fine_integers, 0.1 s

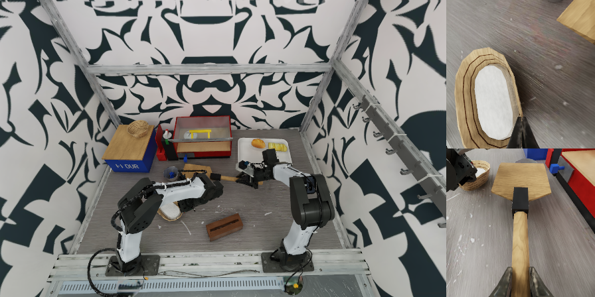R 333 -130 89, 12 84 -52, 99 -14 0, 19. L 234 134 50, 20 58 -79, 54 -74 -41, 2. Camera -120 -47 884, 63 -1 -78, -2 -100 0
33346,-12954,8897,-17327,-15033,-9713,1887,23425,13376,5003,-24668,-6512,-4827,209

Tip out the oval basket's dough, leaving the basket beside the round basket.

33344,-12952,8892,-17328,-15035,-9712,0,23298,13411,8392,-24644,-6503,-4831,0
